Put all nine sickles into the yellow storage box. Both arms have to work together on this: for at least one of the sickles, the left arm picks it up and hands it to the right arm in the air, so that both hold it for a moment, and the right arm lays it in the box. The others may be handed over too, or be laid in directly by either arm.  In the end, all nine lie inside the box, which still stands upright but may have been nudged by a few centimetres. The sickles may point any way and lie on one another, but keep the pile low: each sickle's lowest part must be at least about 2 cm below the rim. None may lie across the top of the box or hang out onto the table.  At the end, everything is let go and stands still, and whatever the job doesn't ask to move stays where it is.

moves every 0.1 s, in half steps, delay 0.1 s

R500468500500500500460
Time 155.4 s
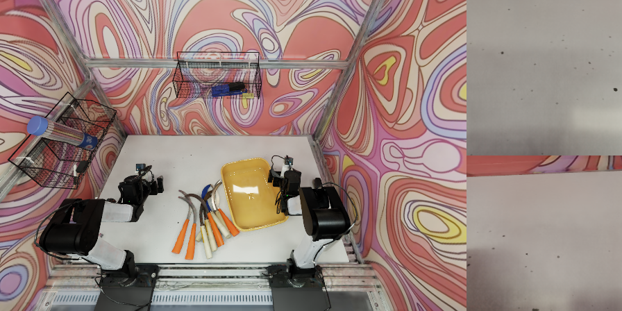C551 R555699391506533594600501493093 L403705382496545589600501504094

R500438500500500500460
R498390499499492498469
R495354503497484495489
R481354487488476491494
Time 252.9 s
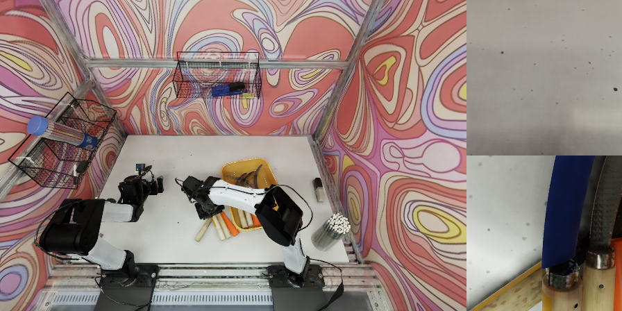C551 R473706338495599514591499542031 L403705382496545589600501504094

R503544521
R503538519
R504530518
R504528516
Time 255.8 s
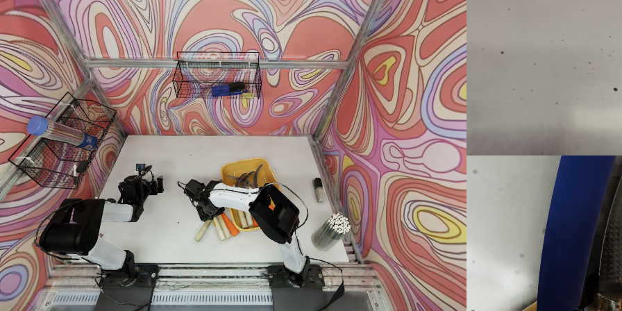C551 R473714340493599515590499543036 L403705382496545589600501504094

R511514511
R511512511
R511512511
R510510509
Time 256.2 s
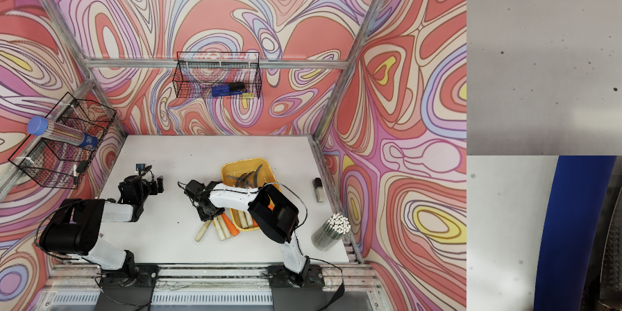C551 R473715341493599515590499543036 L403705382496545589600501504094

R507506506
R505504503
R503500503
hold
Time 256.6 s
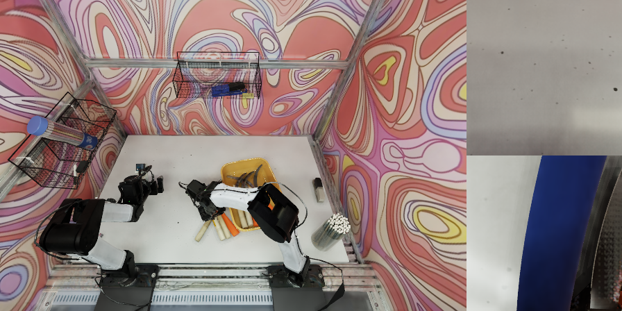C551 R474716341494599516590499544036 L403705382496545589600501504094

hold
hold
hold
R500498500500502500463
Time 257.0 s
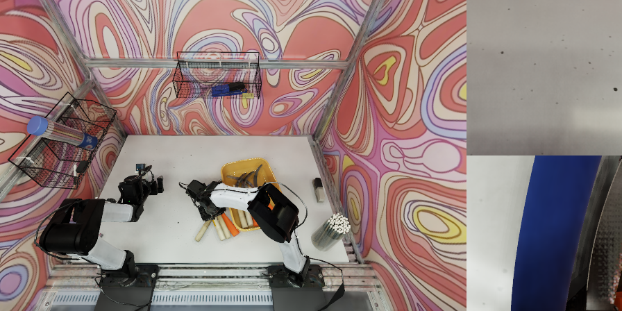C551 R475716342494598516590498544036 L403705382496545589600501504094

R500498500499502502463
R500498500499502502480
R500500500500502500480
R500500500500502500480
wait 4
R500484500
R500468500
R500440500
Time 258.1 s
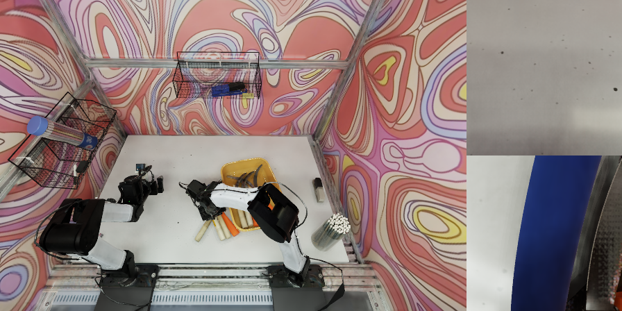C551 R475716342494598516590498544020 L403705382496545589600501504094

R498414501
R495380503
R498354501503498505490
R502378501
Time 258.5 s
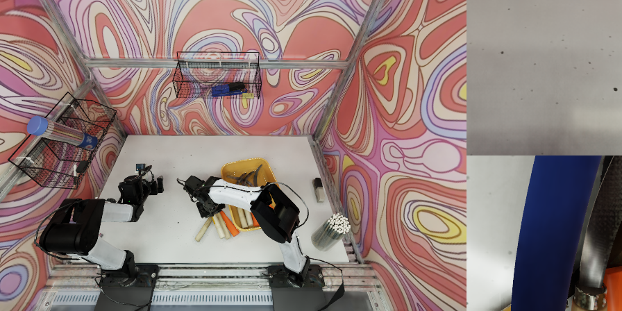C551 R474708342496599515590497543020 L403705382496545589600501504094

R508418494
R516462488
R513480489
R503480495
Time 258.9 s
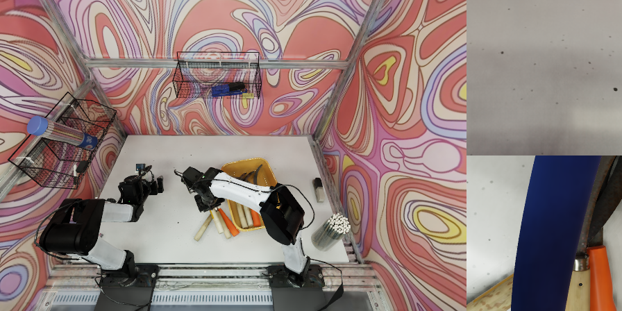C551 R474698342495599516590498543020 L403705382496545589600501504094

R501478496
R498478499
R496478501
R493480502
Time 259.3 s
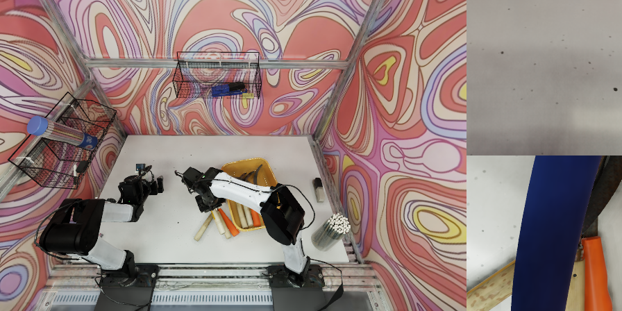C551 R475697341496599515590497543020 L403705382496545589600501504094

R493488502
R496496501
hold
hold
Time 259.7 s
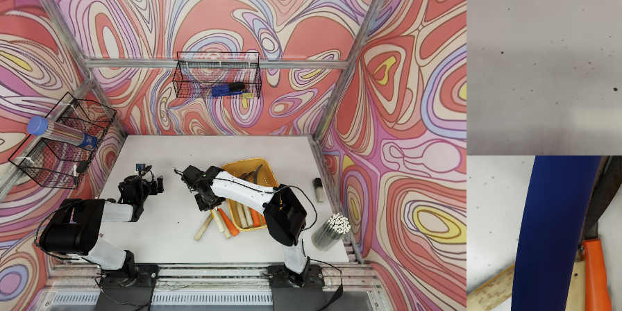C551 R475695342494598516590498543020 L403705382496545589600501504094

hold
R525488509500502494490
R549476519499504489490
R549474519499504489490
R566474524500506484490
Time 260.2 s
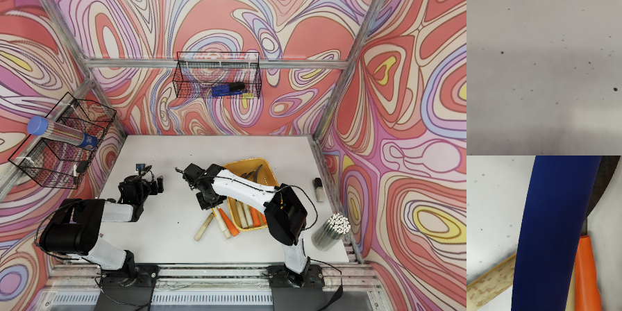C551 R477693343496599516590497543020 L403705382496545589600501504094

R575476522499504479490
R588476526499506473490
R573482521500504477490
R577488521498504475490
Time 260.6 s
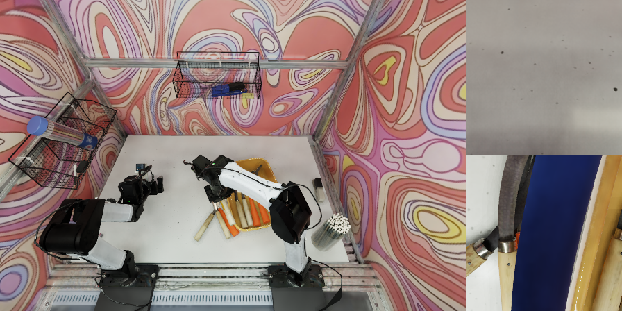C551 R487689348504599516591490539020 L403705382496545589600501504094

R582496520497504472490
R594498527498508468490
R577498522499506473490
R577502521499506473490
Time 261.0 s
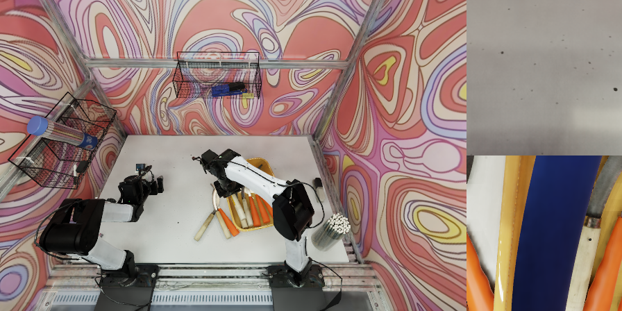C551 R498688352515598515591481536020 L403705382496545589600501504094

R579504521498504470490
R592508527496506468490
R579508521495506472490
R577522521495504474490
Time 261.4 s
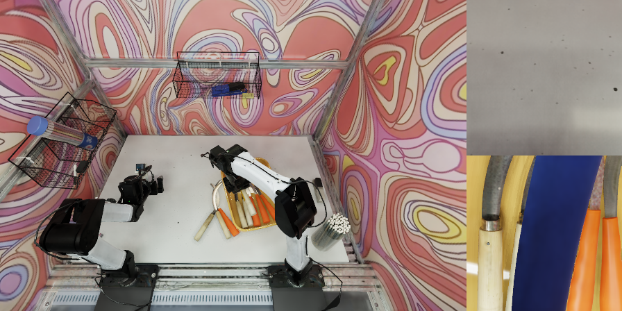C551 R509687357525596515590472532020 L403705382496545589600501504094

R576536518494502476490
R586550521494502476490
R572574517493502480490
R546588514497498487490
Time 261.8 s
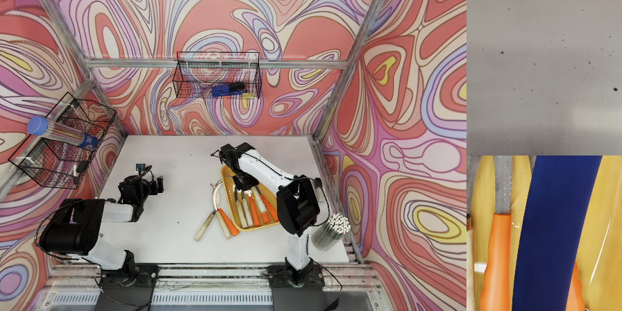C551 R520690360533593512588464530020 L403705382496545589600501504094

R522596510498496491490
R513580507500496494490
R506574508
R507570506500500494490
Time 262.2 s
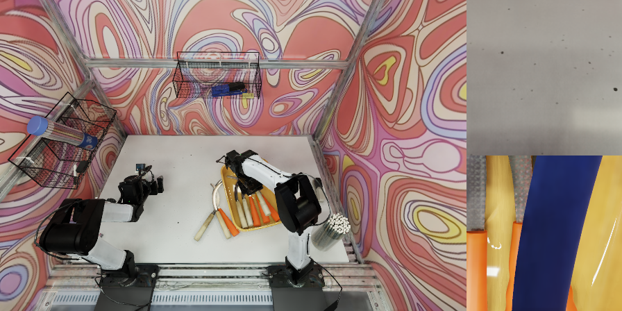C551 R523700361535593513587463531020 L403705382496545589600501504094

R510572503498500493490
R511568499496500493490
R511562497496500493490
R511554497496500493490
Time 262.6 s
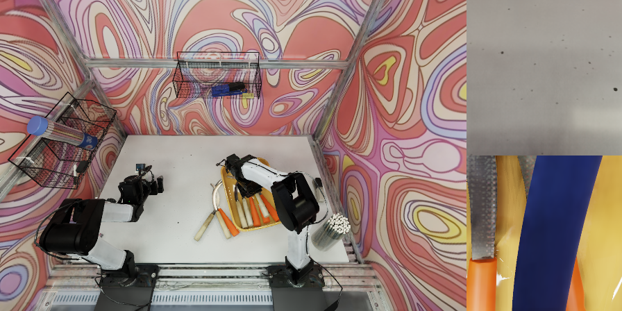C551 R523707362534593514587463531020 L403705382496545589600501504094

R512550495494502490490
R514550493494502490490
R515550491492502490490
R516550488492502490490
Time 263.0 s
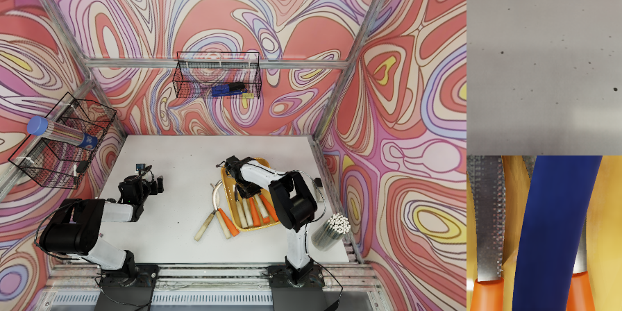C551 R523710363534593515588463531020 L403705382496545589600501504094

R516544488492502492490
R516538486492502492490
R516534486492502492490
R516532486492502492490
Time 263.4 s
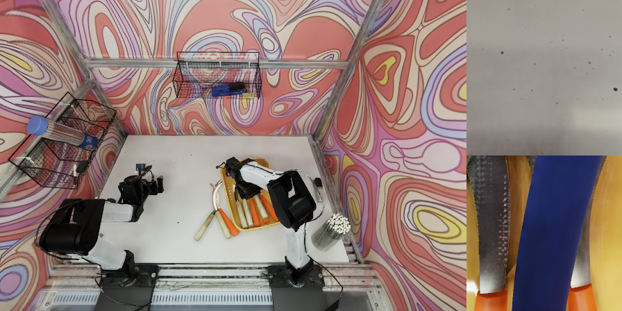C551 R522712363534593515588463531020 L403705382496545589600501504094

R518532486492502490490
R519532484492502490490
R516526486492502492490
R511516490495502495490
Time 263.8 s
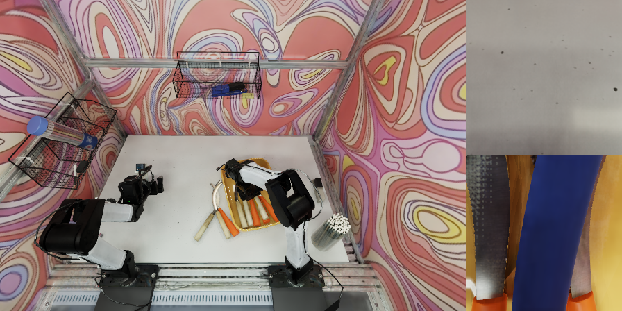C551 R524715362536592513587462532020 L403705382496545589600501504094

R505504497
R503502497
R503502497
hold
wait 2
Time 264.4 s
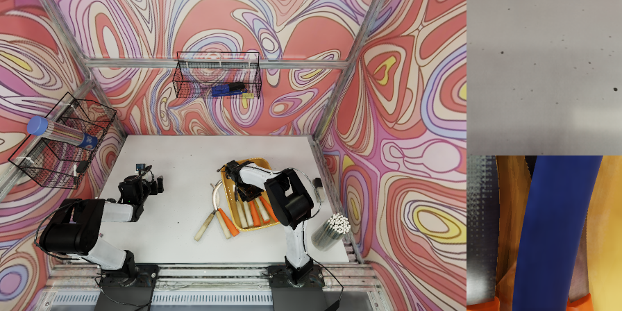C551 R524716362538592513586460532020 L403705382496545589600501504094

hold
R501500498498500499514
R501500498498500499513
R501500498498500499511
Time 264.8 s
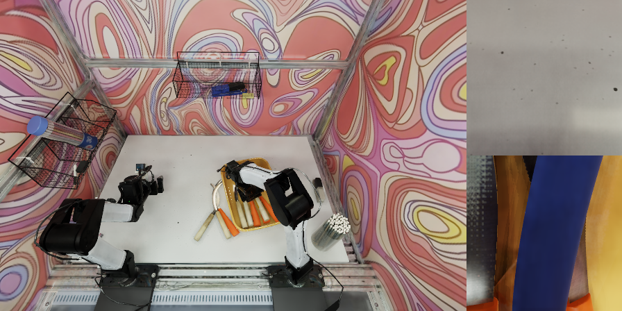C551 R525716362538592512586460532026 L403705382496545589600501504094

hold
hold
R498498501
R498468501
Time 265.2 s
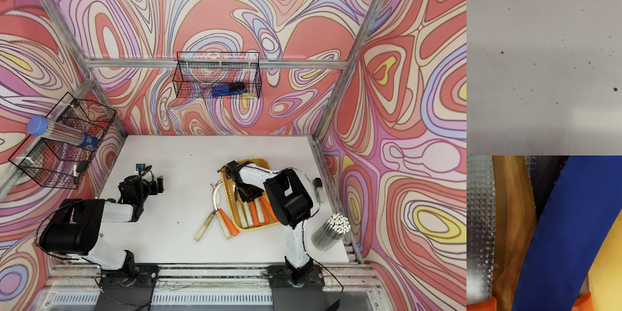C551 R525716361538592511586460532031 L403705382496545589600501504094

R498438501
R493396502
R489364503505498505500
R466354487503496511500
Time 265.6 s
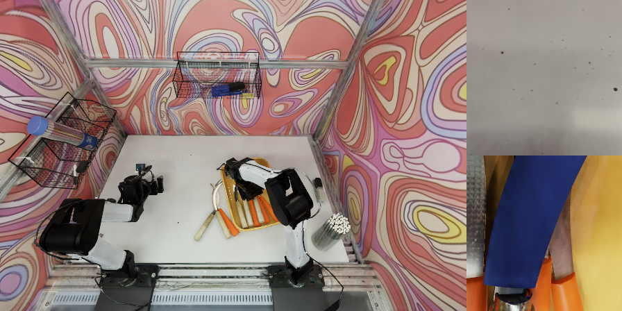C551 R525710362539591510586460533031 L403705382496545589600501504094

R447358465500494516500
R429398446493494517500
R418436435491492518500
R420460433489494518500
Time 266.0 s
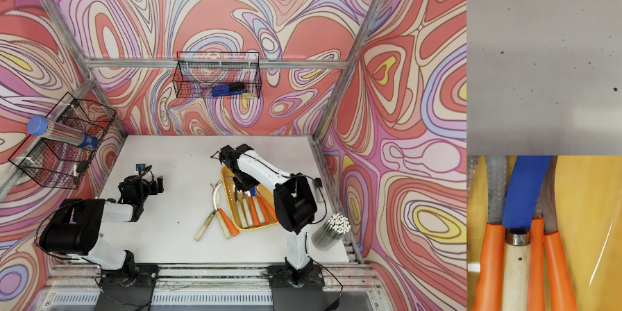C551 R517692360534593512587464534031 L403705382496545589600501504094

R419468439490496520500
R413470444494498523500
R411476447494498523500
R409480447494498523500
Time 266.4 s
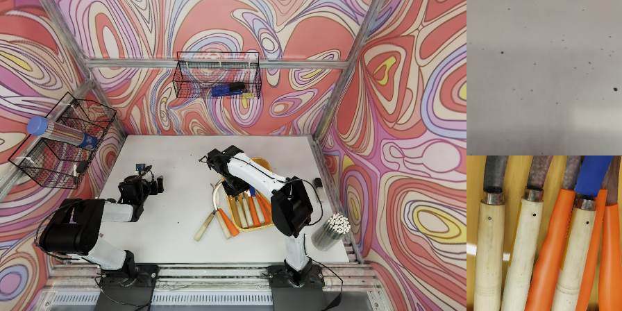C551 R505688351527596509588472539031 L403705382496545589600501504094

R406482448494498521500
R411486452493498519500
R434492462494498515500
R445494467494500513500
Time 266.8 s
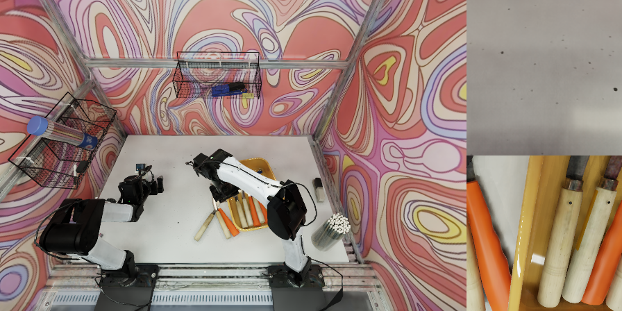C551 R493686344519598507589480542031 L403705382496545589600501504094

R452492471495500511500
R447490474497500512500
R449490474497498510500
R458492479497498510500
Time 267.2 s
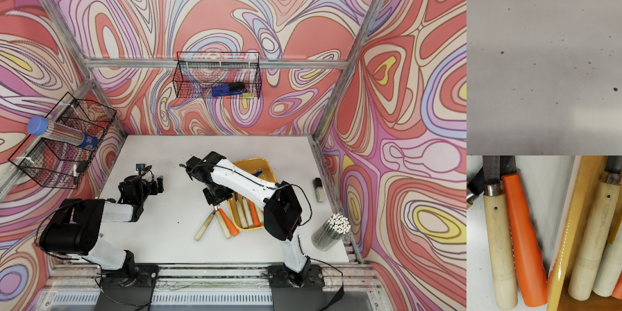C551 R487685340516599505589484542031 L403705382496545589600501504094

R465492483498498508500
R469492484498498508500
R467492483498498508500
R467492483498498508500
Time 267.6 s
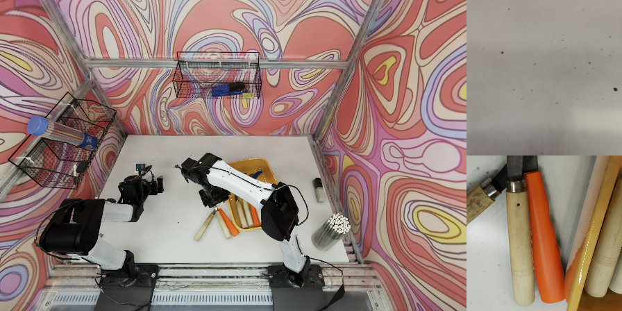C551 R484685339514599505590485542031 L403705382496545589600501504094

R467494483498498508500
R473494487500498508500
R478494490500498506500
R482494491500498506500
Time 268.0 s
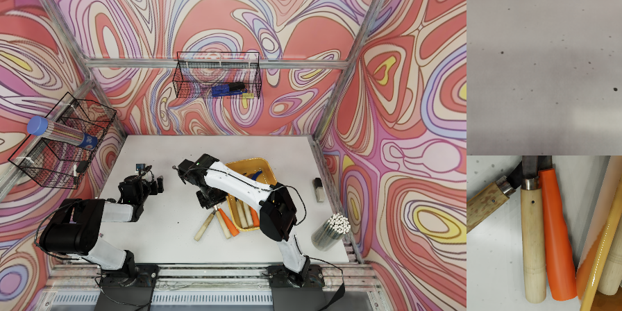C551 R482685337513599504590486542031 L403705382496545589600501504094

R481494493500498506500
R481494493500498506500
R483494493500496506500
R485494494498496506500
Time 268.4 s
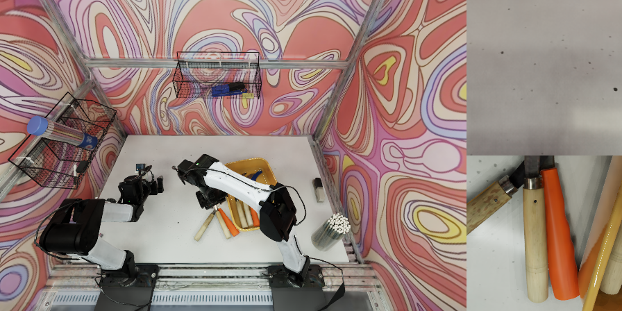C551 R481685337513599504590487542031 L403705382496545589600501504094

R488496497
R491498502
hold
hold
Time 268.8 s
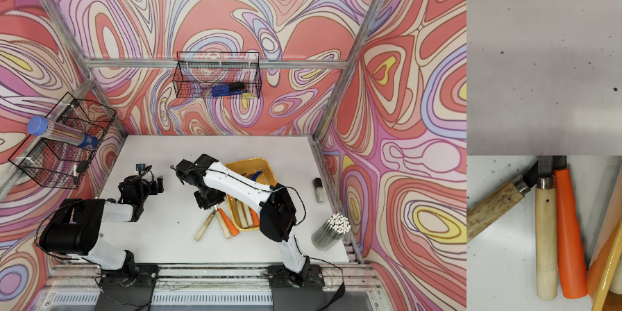C551 R480684336511599504590489542031 L403705382496545589600501504094

hold
hold
hold
hold
R508520486502500499500
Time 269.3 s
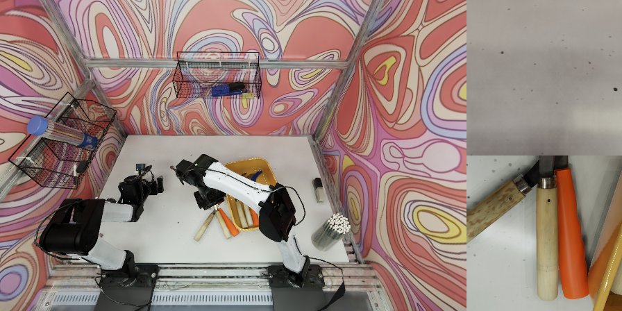C551 R479684336511599504590489543031 L403705382496545589600501504094

R514538471503500497500
R525558453502500492500
R526552449505502495500
R520536462510504501500
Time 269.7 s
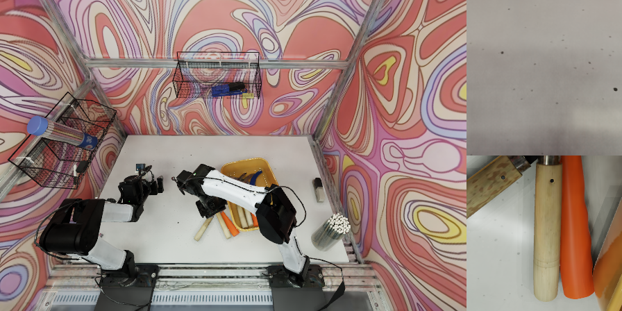C551 R482694330517599500588485546031 L403705382496545589600501504094

R519536468514506504500
R518540472514508504500
R520542472512508501500
R512526485512508503500
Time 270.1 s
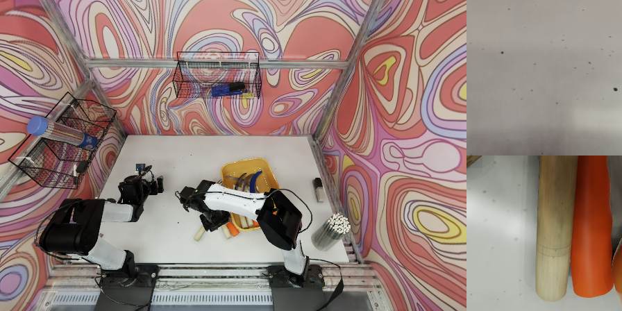C551 R486703322520598501587482546031 L403705382496545589600501504094

R509522498511506505500
R507518504511506507500
R511520505511506505500
R511516505509506504500
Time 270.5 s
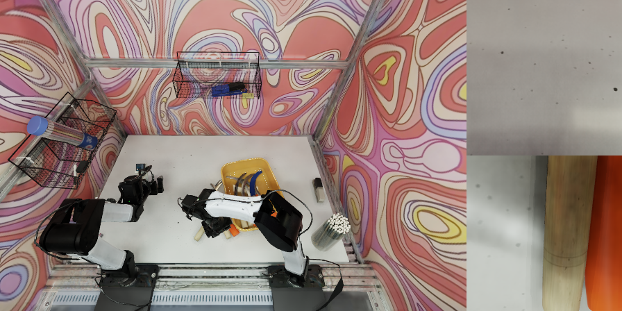C551 R487709320520598501587482545031 L403705382496545589600501504094

R509510506509504504500
R509508506509504504500
R511506505508504502500
R511506505508504502500
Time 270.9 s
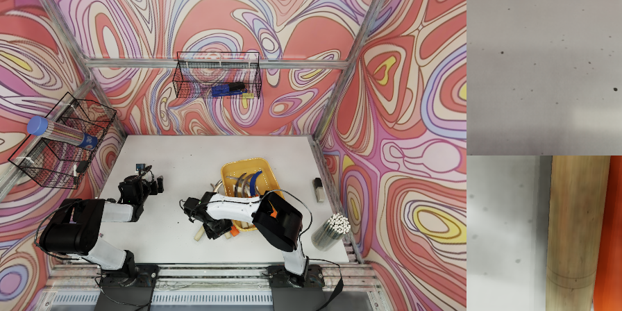C551 R487713320518598502588483545031 L403705382496545589600501504094

R511506505508504502500
R514506504508504500500
R514500504506504500500
R511496505506504500500
